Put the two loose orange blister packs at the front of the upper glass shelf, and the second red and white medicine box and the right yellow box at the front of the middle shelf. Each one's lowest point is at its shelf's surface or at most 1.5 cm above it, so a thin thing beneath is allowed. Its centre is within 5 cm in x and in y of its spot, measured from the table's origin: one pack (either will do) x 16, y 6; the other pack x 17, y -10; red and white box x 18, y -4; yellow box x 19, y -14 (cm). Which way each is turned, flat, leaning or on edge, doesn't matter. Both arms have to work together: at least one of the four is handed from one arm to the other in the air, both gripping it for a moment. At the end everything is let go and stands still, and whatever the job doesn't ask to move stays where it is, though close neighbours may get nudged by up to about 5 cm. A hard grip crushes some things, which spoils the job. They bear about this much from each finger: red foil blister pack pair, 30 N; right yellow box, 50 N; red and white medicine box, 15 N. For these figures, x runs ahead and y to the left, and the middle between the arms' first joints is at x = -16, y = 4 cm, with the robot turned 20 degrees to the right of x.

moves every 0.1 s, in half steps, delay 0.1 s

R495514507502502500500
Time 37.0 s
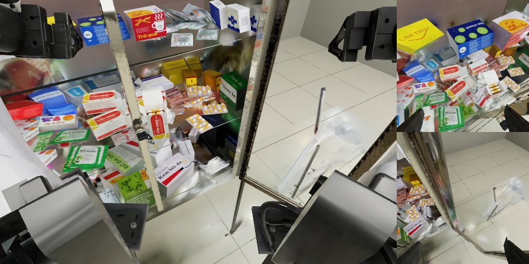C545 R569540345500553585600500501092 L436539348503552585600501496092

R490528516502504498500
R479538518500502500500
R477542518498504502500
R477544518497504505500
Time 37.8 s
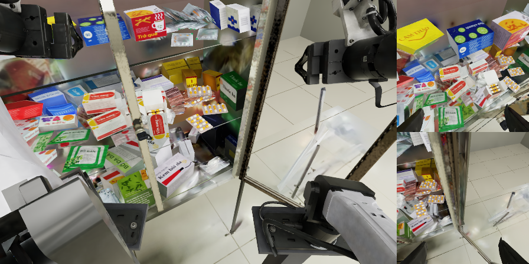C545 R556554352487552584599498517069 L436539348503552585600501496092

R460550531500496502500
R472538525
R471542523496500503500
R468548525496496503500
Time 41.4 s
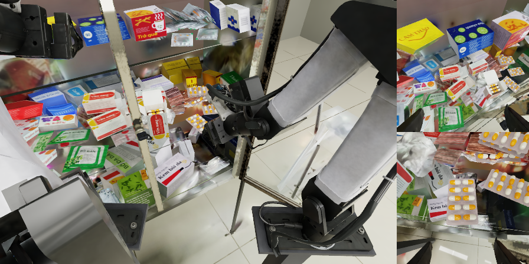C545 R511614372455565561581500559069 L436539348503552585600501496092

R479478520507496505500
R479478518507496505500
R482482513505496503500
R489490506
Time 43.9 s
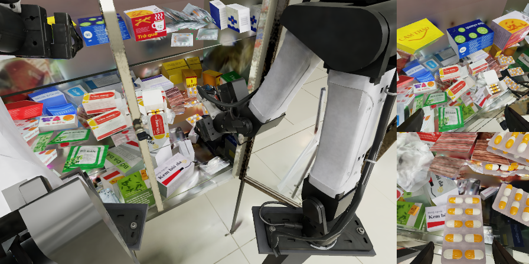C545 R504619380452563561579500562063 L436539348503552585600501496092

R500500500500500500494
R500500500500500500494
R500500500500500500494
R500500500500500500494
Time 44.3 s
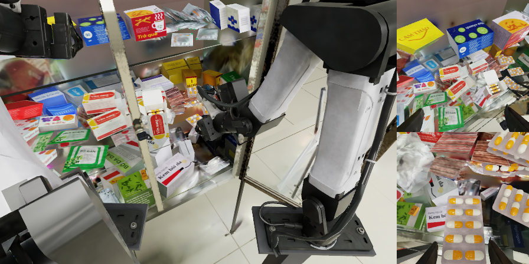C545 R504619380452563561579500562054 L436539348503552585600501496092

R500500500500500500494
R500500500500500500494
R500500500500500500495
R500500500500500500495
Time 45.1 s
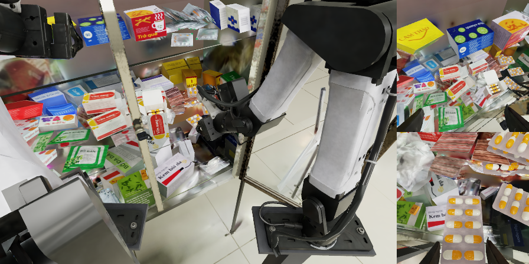C545 R504619379452564560579500562050 L436539348503552585600501496092

R505462495
R503474495
R503488495
R503492495
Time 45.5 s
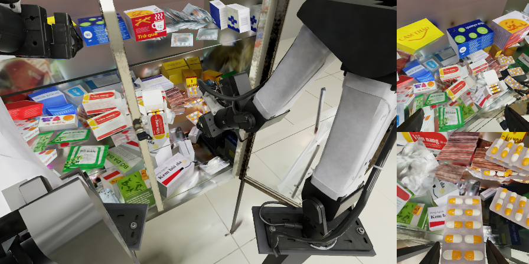C545 R504615379452563561579500562050 L436539348503552585600501496092

R503492495
R503492495
R503492495
R503496495
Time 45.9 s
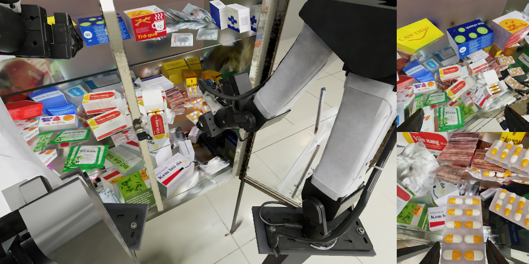C545 R504613379452563561578500562050 L436539348503552585600501496092

R503502493
R505506493
R505506493
R503504495
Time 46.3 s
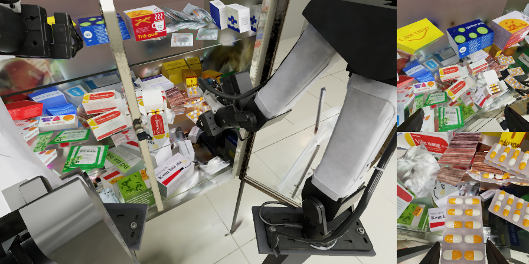C545 R504613379452563561578500562050 L436539348503552585600501496092

hold
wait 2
R507480479503488495500 L504496501506510511500
R516460459506474489500 L510494500510522525500
R511434454515466492500 L514490502515528532500
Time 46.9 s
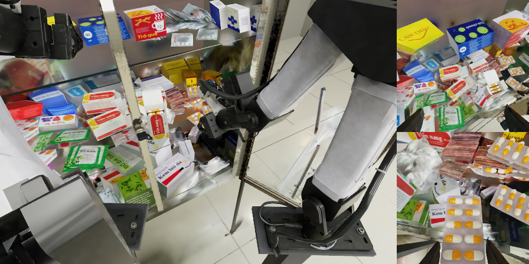C545 R506613375451565558576499564050 L436540348503552585600503495092

R504420461521464495500 L518484501518534538500
R498446474516472497500 L516486501515528530500
R498448474516472497500 L517486503515528528500
R499446470516470497500 L519486503515528528500
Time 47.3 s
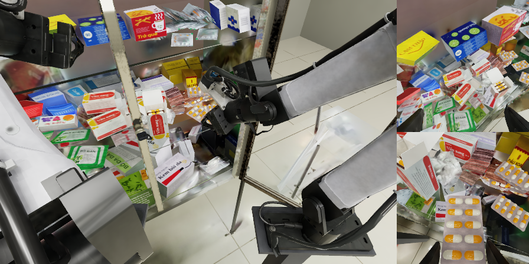C545 R507601369444562555565492575050 L437539348505548588597518485092

R498444476518474499500 L516486501514524526500
R493432483522472500500 L516486501514522526500
R493430481522472500500 L514486500514522526500
R490420485525472502500 L514488500514520524500
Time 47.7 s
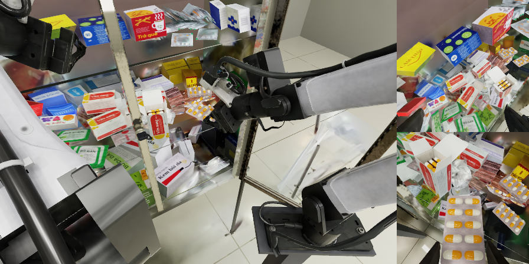C545 R508593362437559551553485584050 L438538348508544589592531476092

R488402486529470505500 L516490497514522522500
R489396483531468503500 L520490497512522522500
R490406485529470503500 L518490497511520518500
R488402486531470505500 L517492495509520519500
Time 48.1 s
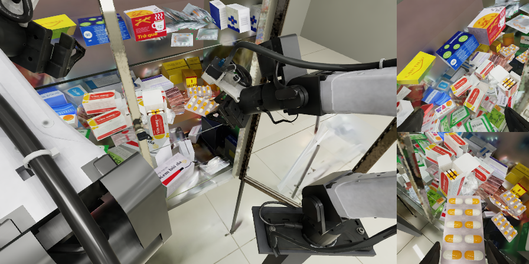C545 R508581357429553547540475588050 L439537348511541590586541471092

R489400482531468505500 L514492496509520519500
R490408485529472505500 L514490498511518517500
R484398490533470507500 L509484503513520518500
R484398490535468505500 L507482503511520518500
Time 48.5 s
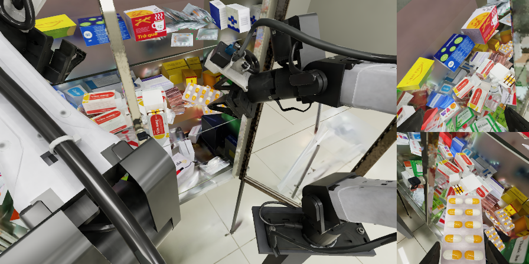C545 R507571353422546543528464589050 L440537347513540591581548467092

R485412496529474503500 L505484503511518517500
R475416508529472503500 L507474503514518522500
R467422519529468502500 L510466500516518526500
R454416530531464503500 L510464498519518527500
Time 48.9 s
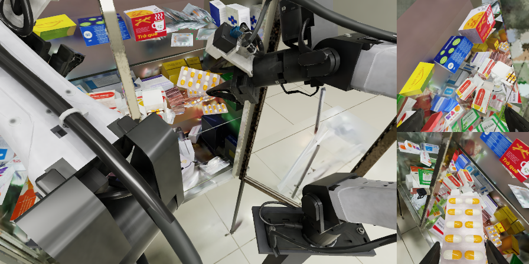C545 R505558353416539537516452586050 L440538347515539591575555464092

R448418533533462503500 L506464499519516527500
R457436523527470504500 L506468501516514524500
R451432526529470505500 L505468503516514524500
R445432535530470507500 L501468506516512526500
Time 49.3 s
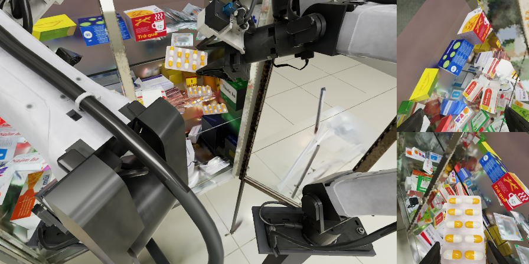C545 R499551358411535529503442581050 L439536347516536592568564463092

R445436537527472506500 L499470506514512524500
R442444540527472506500 L501476508514512526500
R436444545529470505500 L506482509513512530500
R440454542525474506500 L508488509513512528500
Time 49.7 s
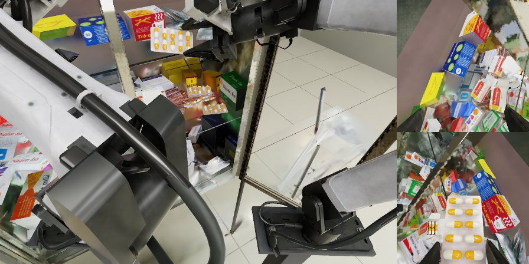C545 R490543365407530520494432573050 L438533348515532593556575465092

R438460542525472506500 L513498508507508519500
R432460543526470508500 L512500510506506513500
R438464540524474508500 L509500509503502506500
R432468533526470508500 L508500511503500506500
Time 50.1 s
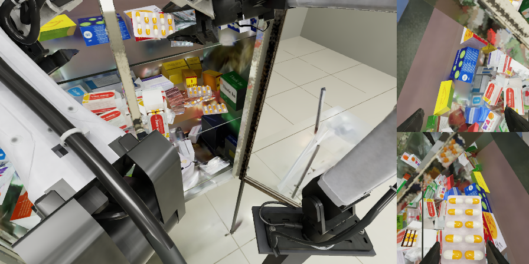C545 R481539372404526511487424563050 L440532350517529594545583466092

R426466530528466510500 L506498515504502510500
R422466519530462511500 L511500517504504512500
R427476501528460512500 L511500518504504512500
R434482482524462512500 L513500520504504514500
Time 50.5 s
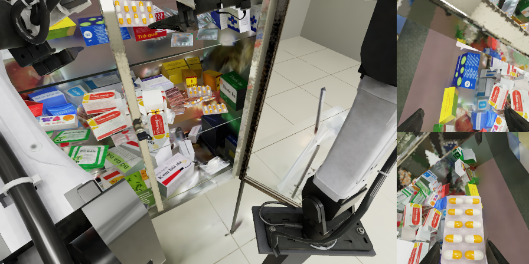C545 R470535375402521498480415549050 L443532353521527594536587467092

R443486471522464511500 L514500522504504514500
R460490478515474508500 L504502515501500508500
R463492482511480506500 L502502514501498508500
R463494486509482505500 L503498516504500510500
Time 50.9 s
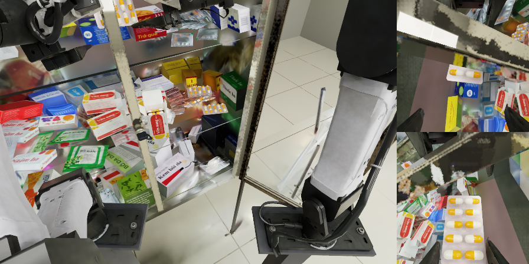C545 R464533371403518486478410539050 L446531356523526594528590468092

R461496486507484505500 L507498517504502510500
R466498491505486503500 L501502516501500508500
R471500495505490503500 L498504511
R473498498505490503500 L493506509
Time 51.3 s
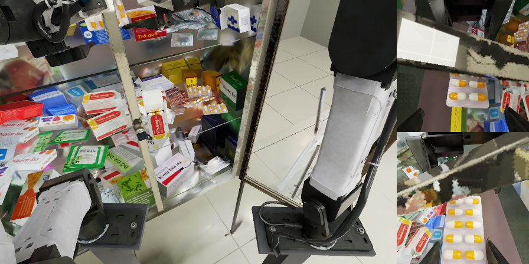C545 R460533368404517480476409534050 L447531357524525594524592469092

R473498496502492502500 L495504507
R471498498502492502500 L497504507
R471500497502492502500 L497502507
R473502498502492502500 L497502505
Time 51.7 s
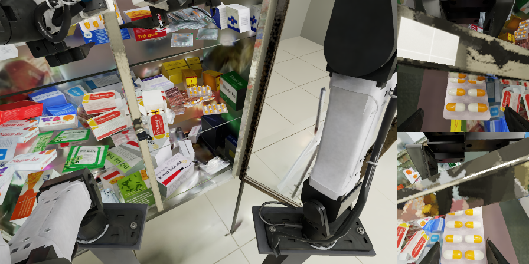C545 R458532366404517477476408532050 L447531358523526594524592469092

R480502501 L499502504
R485502504
R487500506
R487502508
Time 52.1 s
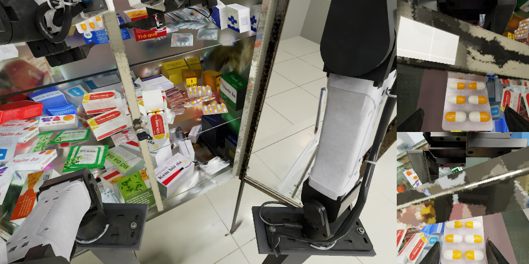C545 R457532365404517476476408530050 L447531358523526594523592469092

R485502508
R489504506
R492502501
hold
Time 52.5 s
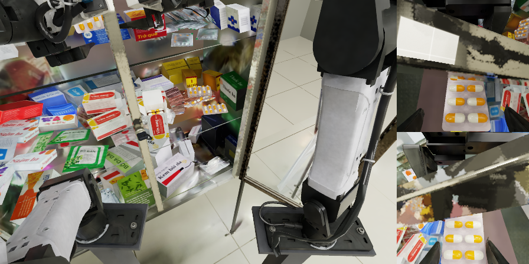C545 R455533366405517475476408530050 L447531358523526594523592469092

hold
hold
hold
hold
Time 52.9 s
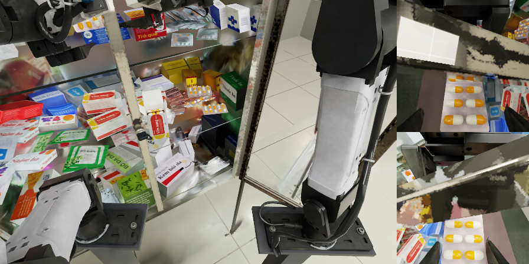C545 R455532366405517474476408530050 L447531358523526594523592469092

R500500502
R498498502
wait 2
L500500500500500500495
L500500500500500500495
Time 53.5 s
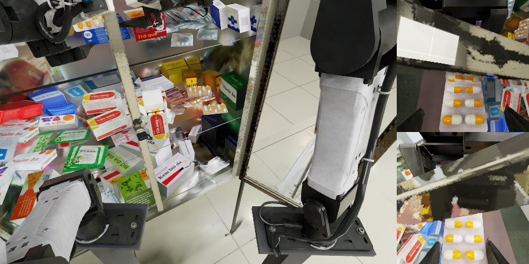C545 R455532367405517474476408530050 L447531358523526594523592469090

L500498500500500500494
L500500500500500500494
L500500500500500500494
L500500500500500500494
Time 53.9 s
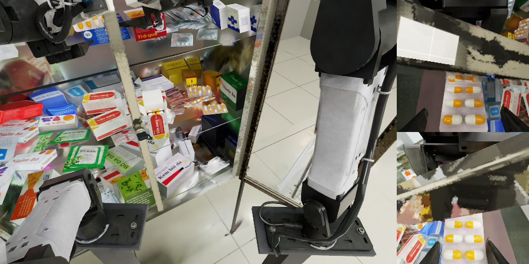C545 R455532367405517474476408530050 L447531358523526594523592469081

L500498500500500500494
L500498498500500500494
L500500498500500500494
L500498498500500500494
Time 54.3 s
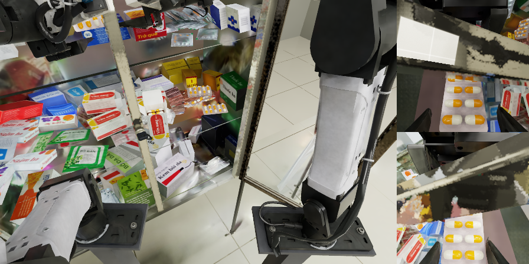C545 R455532367405517474476408530050 L447531358523526594523592469072

L500498498500500500494
L500498500500500500494
L502498500500500500494
L500498500500500500494
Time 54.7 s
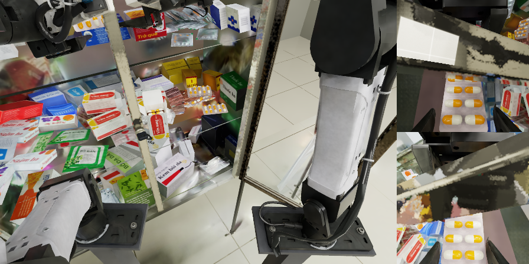C545 R455532367405517474476408530050 L447531358523526594523592469063

L500498498500500500494
L500498498500500500494
L502498500500500500494
L502498500502502500494
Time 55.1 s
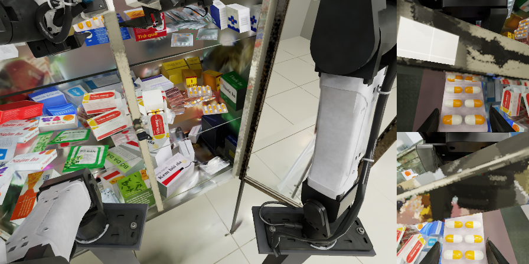C545 R455532367405517474476408530050 L447531358523526594523592469054

L500498500502500500494
L500498500500500500494
L502498500500500500494
L502498500502500500495
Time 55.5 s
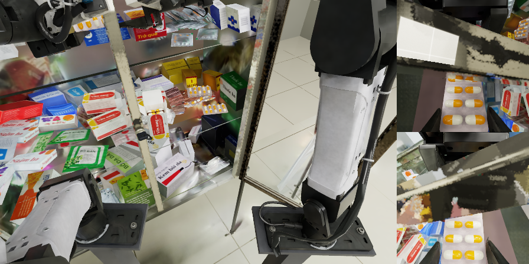C545 R455532367405517474476408531050 L447531358523526594523592469050

L500498500500500500495
L500498498500500500507
hold
hold
hold
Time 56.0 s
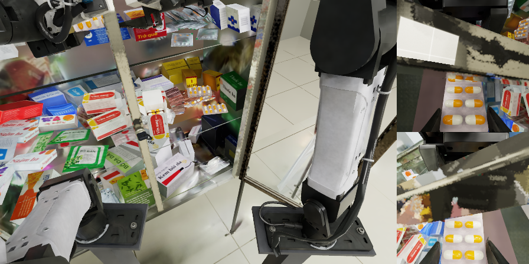C545 R455532367405517474476408531050 L447531358523526594523592469050

R502500500500500500527
R502500500500500500527
R513496506500502500513
R527490514502504500500
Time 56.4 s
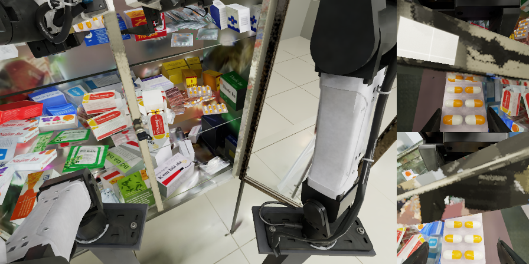C545 R455532367405517474476408531076 L447532358523526594523592468050

R541494514500508498500
R555494514500512500500
R565494514498524498500
R573496513493534497500
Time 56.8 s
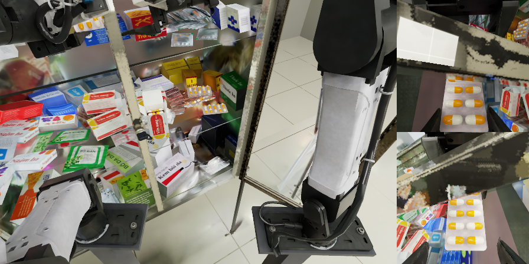C545 R460533369404518479476409534076 L447531358524526594523592468050

R574504504487542494500 L508498499502504498500
R575520500480548491500 L514500496499508494500
R574534494474552490500 L513504492493510481500
R574540496472556488500 L508508489487510468500
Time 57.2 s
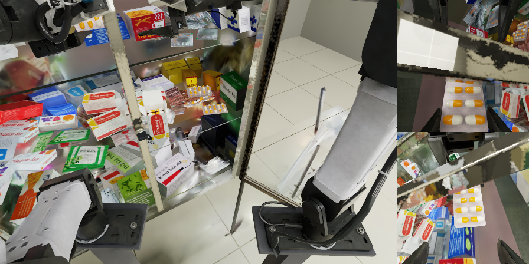C545 R470534367402519496481411542076 L448532357526527593524591467050

R575542498472558490500 L508500489488510463500
R575542500473560494500 L513492490492514463500
R571548499473558494500 L515492490492516463500
R568552497471558497500 L513498492490516463500
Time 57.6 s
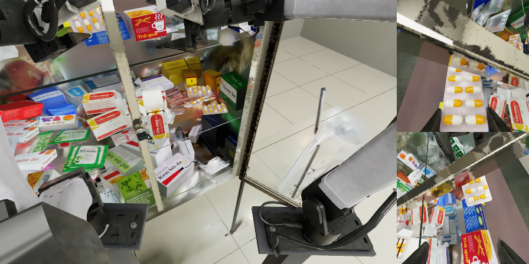C545 R480539364404523518491418556076 L447532356533528590539583460050

R564556496473556498500 L508504497486516462500
R562558496473556498500 L504506499486514462500
R562560496474556500500 L503504504486514464500
R565560500474558502500 L503504508484514464500
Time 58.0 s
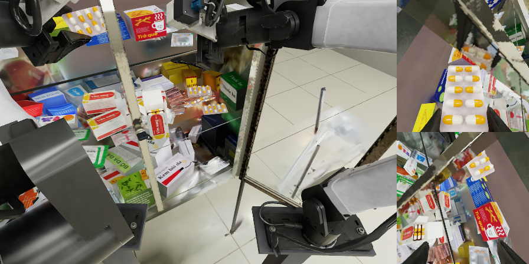C545 R489546361411527538505425566076 L447535355543530585554566449050

R566562506474560504500 L508506513482516464500
R564562510477560506500 L511510517480516465500
R561566517477560508500 L513514518476514465500
R562568519477560508500 L515514518474514466500
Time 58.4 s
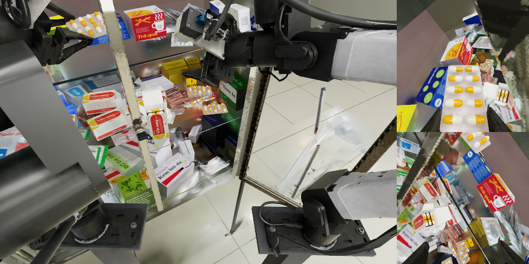C545 R495552360421530554522432570076 L446537358553531579562549439050

R560570523475560510500 L515516520470514466500
R560568523477560510500 L515516520469514469500
R559570525477560510500 L520520521468518479500
R559574525477560510500 L522522523470520489500
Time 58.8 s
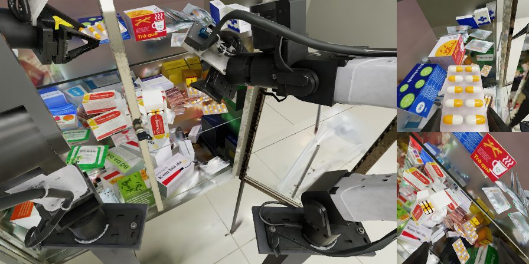C545 R502562363437534570545443569076 L448542362566535566564520426050

R559576527478560512506 L530518526473526496500
R557580527477560510506 L533518527473528498500
R557582527478558512500 L533520529476528502500
R557578525482558513500 L531524531480528503500
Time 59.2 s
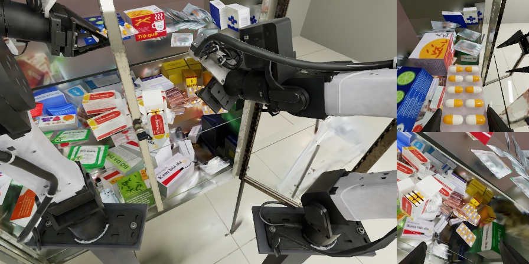C545 R507571367454539580565453560082 L453544367577541549552503415050

R557576525482558513500 L528528526485522504500
R556578523482558513500 L526532520488518504500
R555572526484560515500 L520534509492512503500
R552570524486560516500 L515534504494508503500
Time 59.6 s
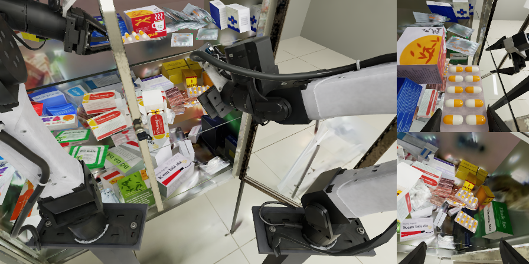C545 R511581372472544585581464546082 L457549371582544537543495410050

R551558528491560518500 L508526501
R552546534493560519500 L508524497494502501500
R554542536493560519500 L507524495494502499500
R553536540495562521500 L507524495494502499500
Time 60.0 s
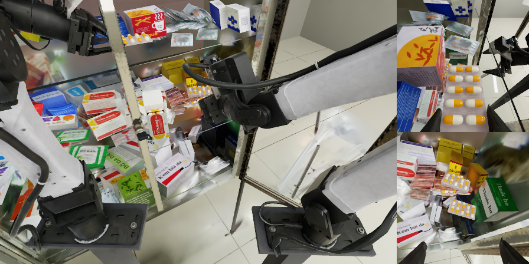C545 R515592376491551586592472526082 L457549372581545537542498409050

R551534540497562521500 L507522495494502499500
R556540536495564517500 L507520495494502499500
R552538532496562515500 L505514495
R546530533501562516500 L504510497
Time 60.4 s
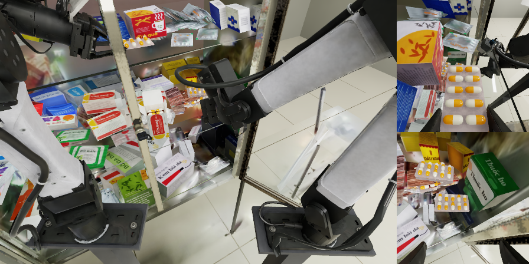C545 R520601381510557581598480502082 L458551371582545535541496409050

R534522535505560517500 L502506500
R528520534507558517500
R518516534510556515500
R509512531510554515500
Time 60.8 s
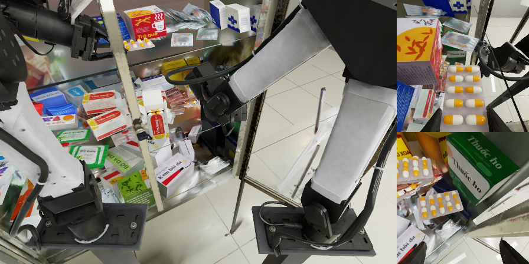C545 R521607385526562574596485478082 L458552371582545535541496409050

R497508531512548512500
R487506532514542514500
R494500523514530510500
R495500519511528506500
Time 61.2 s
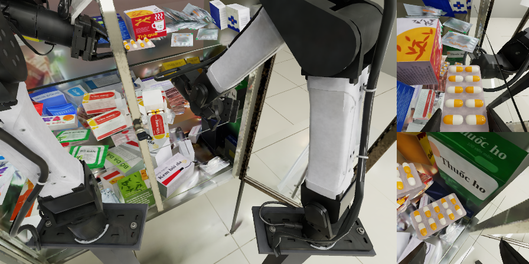C545 R518611390536563569592491461082 L458552371582545535541496409050

R499500518509526505500
R495502521511526504500
R502498514510518500500
R504498512510516500500
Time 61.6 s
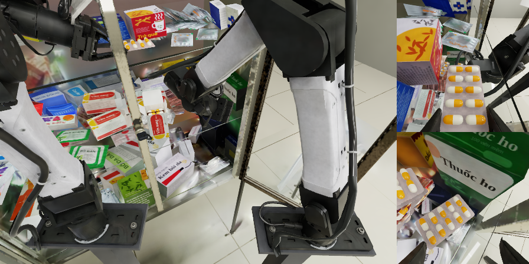C545 R515613393541565564586496450082 L458552371582545535541495409050

R504496512508516499500
R504498514506516497500
R502500514508516497500
R502500514508516499500
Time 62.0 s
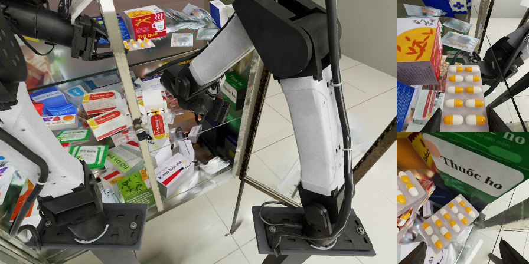C545 R514614395543566562583497445082 L458552371582545535541495409050

R506498511508514497500
R507496507508510497500
R511494504507506495500
R512492502505504493500
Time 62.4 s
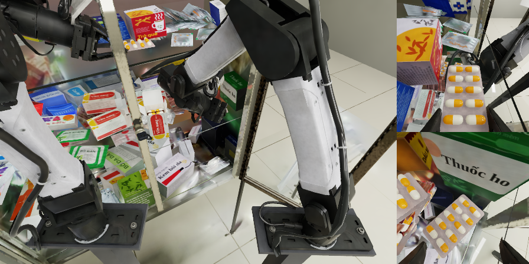C545 R513614396544566560581500441082 L458552371582545535541496409050

R512492502505504491500
R512492502505504491500
R511494502505502493500
R508496501503502495500
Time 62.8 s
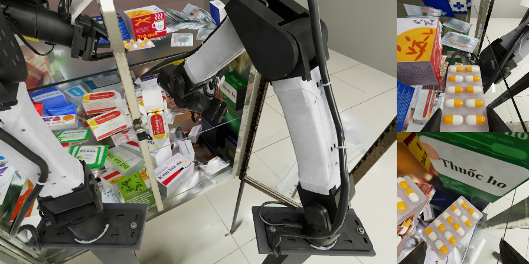C545 R514614396547564561580499440082 L458552371582545535541496409050

R506498499
R504500499
hold
hold
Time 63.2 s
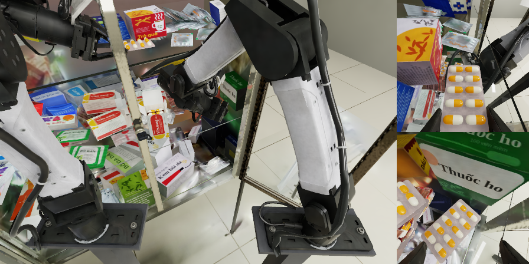C545 R514613396548563561580499439082 L458552371582545535541496409050

hold
R502504498
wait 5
R498500512500484502495 L500500498498500500515
R494498525501468504495 L500498498498500500515
R497496521498458498494 L494486501500496500509
